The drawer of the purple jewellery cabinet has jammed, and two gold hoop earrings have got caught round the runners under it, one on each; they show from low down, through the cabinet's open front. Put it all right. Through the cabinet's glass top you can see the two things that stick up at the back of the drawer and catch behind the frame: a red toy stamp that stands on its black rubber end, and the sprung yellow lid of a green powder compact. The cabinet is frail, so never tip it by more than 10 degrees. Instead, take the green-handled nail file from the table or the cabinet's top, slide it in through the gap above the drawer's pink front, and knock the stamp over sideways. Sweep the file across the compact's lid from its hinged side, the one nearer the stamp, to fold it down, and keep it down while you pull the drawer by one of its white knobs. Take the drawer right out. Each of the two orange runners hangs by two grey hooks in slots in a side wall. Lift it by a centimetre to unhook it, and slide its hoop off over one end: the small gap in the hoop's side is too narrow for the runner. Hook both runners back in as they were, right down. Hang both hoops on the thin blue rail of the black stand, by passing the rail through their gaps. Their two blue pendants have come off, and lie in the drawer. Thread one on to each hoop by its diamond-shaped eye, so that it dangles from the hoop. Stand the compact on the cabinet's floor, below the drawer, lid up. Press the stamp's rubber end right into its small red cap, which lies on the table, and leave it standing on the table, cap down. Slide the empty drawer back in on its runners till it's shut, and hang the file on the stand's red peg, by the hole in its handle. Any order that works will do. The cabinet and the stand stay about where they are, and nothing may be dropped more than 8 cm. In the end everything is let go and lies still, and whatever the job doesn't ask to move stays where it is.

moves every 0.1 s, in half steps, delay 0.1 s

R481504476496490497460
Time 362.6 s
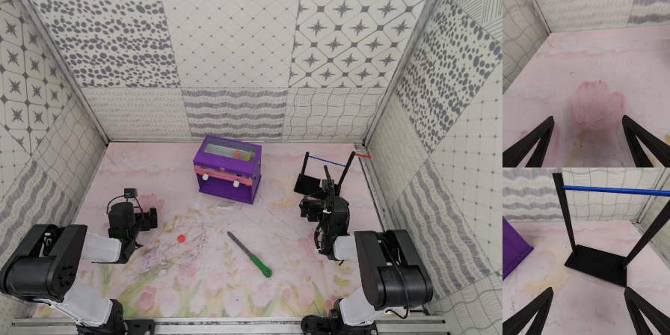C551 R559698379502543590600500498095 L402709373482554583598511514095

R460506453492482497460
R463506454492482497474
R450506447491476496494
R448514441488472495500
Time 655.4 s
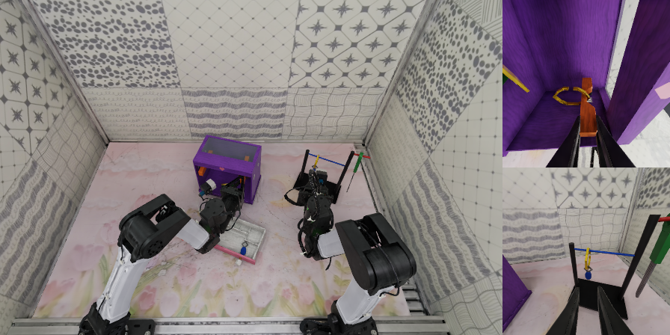C551 R554680386521508598598500479025 L493689392538495592497400496021

hold
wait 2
R484498490500486500500 L481496476497502504490
R465496480503470501500 L463492454496506506490
R465494480503470501500 L466486455497508504490
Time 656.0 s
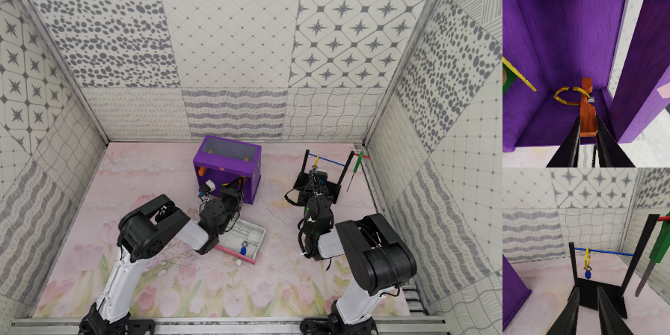C551 R554681385519508598598500481025 L491691390538498592499400498021

R456490484504466500500 L470468450500508500490
R455486487504464500500 L474462444499510498490
R452488482504462500500 L467468427496512500490
R461488486504468500500 L479470446499510498490
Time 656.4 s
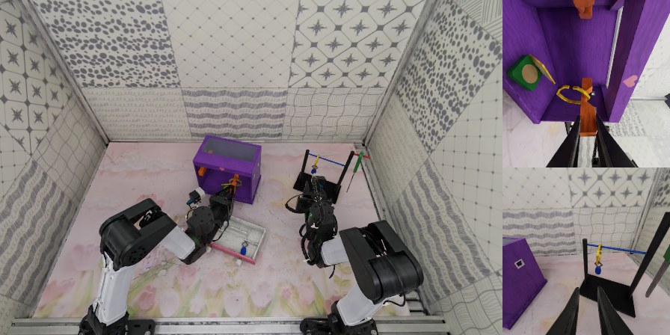C551 R549680382505508600600501495025 L484689381540503592502400502021

R457490486504466500500 L484476443498510501490
R453490483504464498500 L487484435496510506490
R451490478505460497500 L482484424494510510490
R442486474506454499500 L485476436500508522490
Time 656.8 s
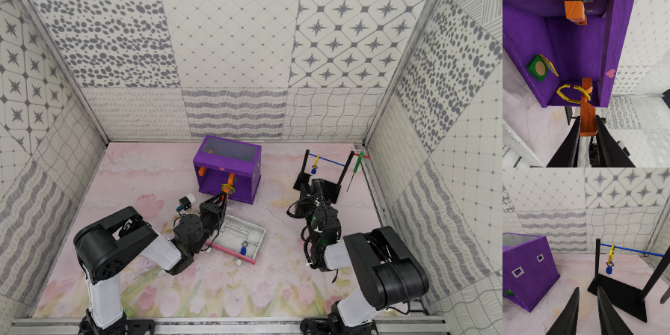C551 R544680379491508599600503509025 L479686371543506590504400505021

R435490468506448499500 L489476452506506535490
R428488465506442499500 L494488467511504548490
R424486460506438499500 L497500477511502557490
R423484458506436499500 L497506481513500561490
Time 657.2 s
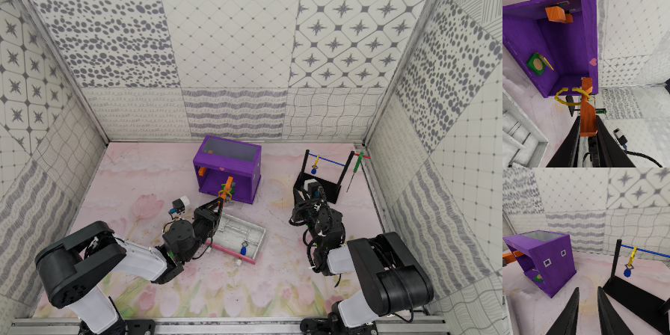C551 R537679375469506595595503530025 L478679363546507588515401500021

R421486455506436499500 L496506484514500563490
R422490452505436497500 L497500486516500563490
R424492451505436497500 L495496487516500563490
R425492450506436499500 L498492487516500563490
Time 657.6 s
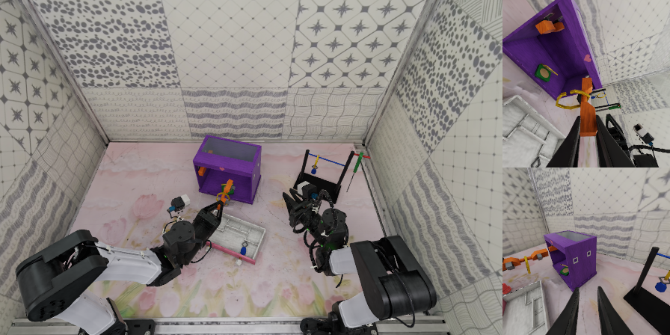C551 R527677370445504583583503555025 L477678360544514589541409494021

R426490452506436499500 L499486489517500561490
R425488455506436499500 L500482491519500560490
R426488457506436499500 L500480491519498560490
R427490454506436499500 L498480492519498560490
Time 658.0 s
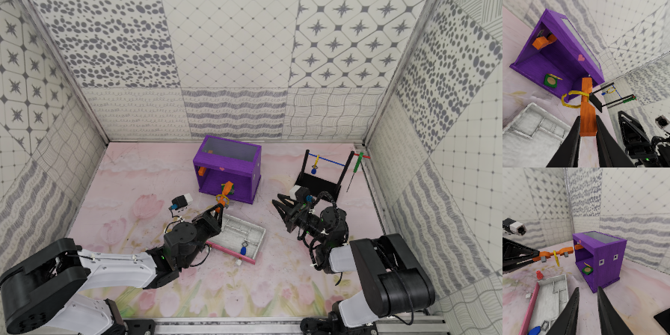C551 R518676363424502565565503576025 L477677357541519589564424486021

R428494451504436500500 L498478492519498560490
R417496455504440500500 L496478493519498560490
R416496462504446500500 L496478493520498557490
R433498474504460500500 L497482495515498544490
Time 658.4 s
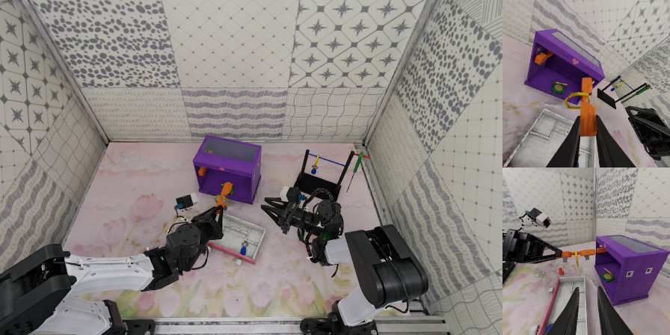C551 R508674358409500542542502591025 L477675354537521590581445480021

R445500490502474499500 L496482497514498540490
R453502499502484499500 L497480499513498534490
R454504506502490499500 L502476499511500530490
R462508508499494498500 L502476499511500526490
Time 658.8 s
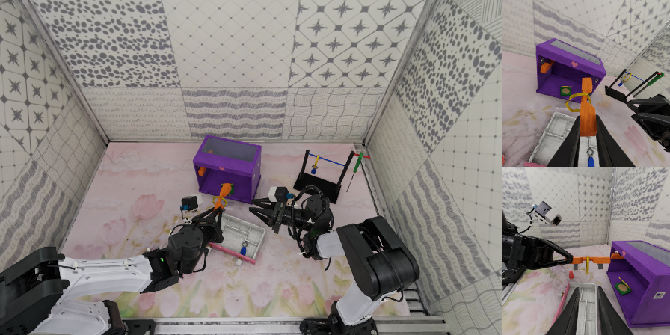C551 R499673356404499529529500596025 L476674353533523591590462477021

R471510510 L503478501508498521490
R483508511 L502478499511498526490
R488510511 L503474496515500533490
R491512509 L502472495515500533490
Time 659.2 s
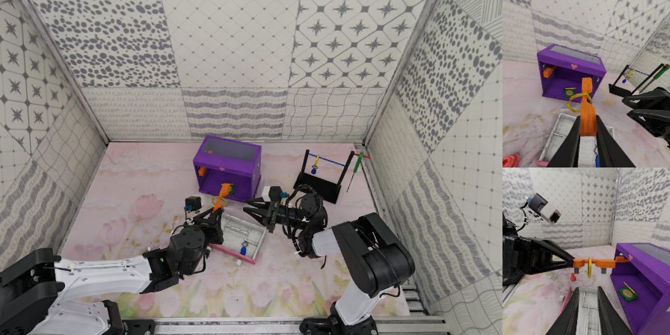C551 R496673356404499528528500596025 L476673352531524592593474475021

R491510509 L502470495515500535490
R490510507 L502470495515498537490
R490510507 L500472496513498534490
R492510506 L500476500510498524490
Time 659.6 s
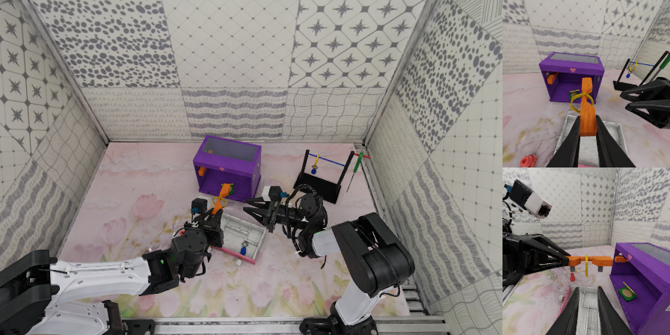C551 R496673356404499528528500596025 L476671350529523593596491473021

R492510506 L497480504507496514490
R492510506 L500482504506498508490
R492510506 L504482503505498504490
R492510506 L505482504
